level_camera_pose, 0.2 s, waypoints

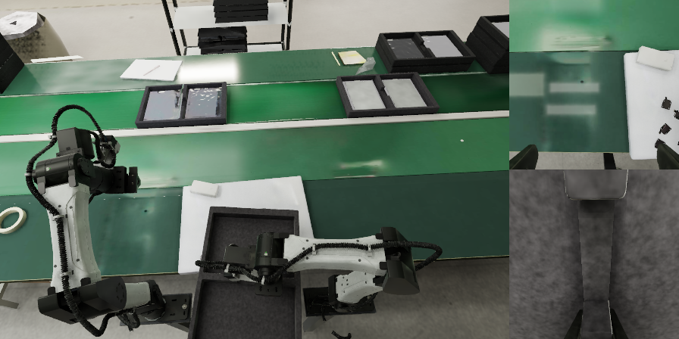R 16 813 185, 1 100 1, 7 -1 100, 18. L -389 648 408, -3 89 45, 100 1 4, 94. Camera 958, -2 82 57, 100 3 0
R504703296501600501507499600018 L403662352497589545600501504094

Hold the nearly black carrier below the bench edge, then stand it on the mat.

R504705285502600500508500600000 L403662352498589545600501502094
